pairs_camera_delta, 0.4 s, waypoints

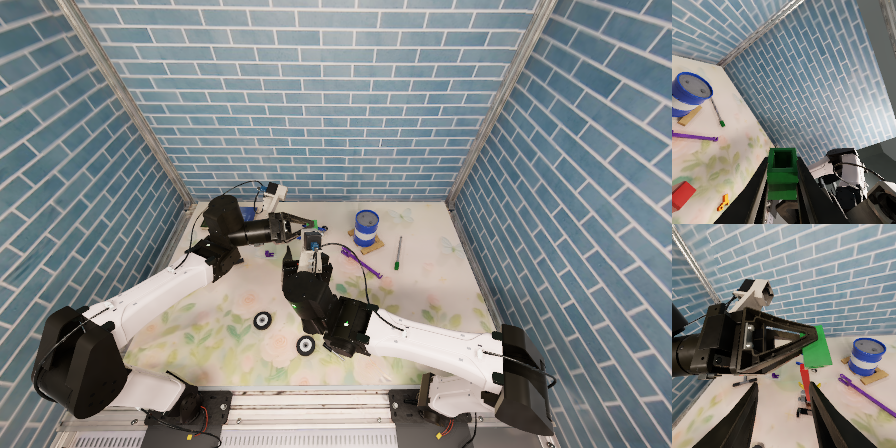R -84 61 589, -28 -62 73, 94 -3 33, 53. L -66 3 612, 98 -13 17, 15 -17 -98, 26. Camera 801, 1 -64 -77

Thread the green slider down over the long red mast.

R: position x=+5 y=+20 z=+32 rotation rx=-19.1 ry=+4.6 rz=+4.0 grip=+6 | L: position x=-7 y=-1 z=+14 rotation rx=+21.5 ry=+0.4 rz=+5.5 grip=-26
